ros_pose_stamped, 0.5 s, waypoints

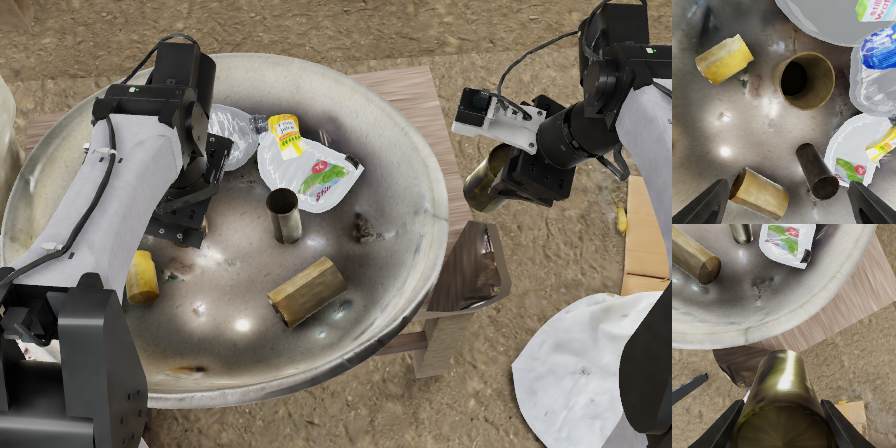R 403 -161 224, 22 38 -90, 95 -31 11, 56. L 377 214 188, 21 12 -97, 96 -24 18, 87. Camera -2 20 863, 46 3 -89, 2 -100 -2
right_pose: {position: {x: 0.4028, y: -0.1612, z: 0.2243}, orientation: {x: -0.780, y: -0.583, z: -0.210, w: 0.088}}
right_gripper: {position: 0.0559}
left_pose: {position: {x: 0.3773, y: 0.2143, z: 0.1879}, orientation: {x: 0.777, y: 0.618, z: 0.121, w: 0.019}}
left_gripper: {position: 0.0868}

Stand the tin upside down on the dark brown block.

right_pose: {position: {x: 0.4069, y: -0.1769, z: 0.1567}, orientation: {x: -0.723, y: -0.678, z: -0.102, w: 0.077}}
right_gripper: {position: 0.0155}
left_pose: {position: {x: 0.4011, y: 0.2329, z: 0.1787}, orientation: {x: 0.755, y: 0.588, z: 0.264, w: -0.121}}
left_gripper: {position: 0.0871}
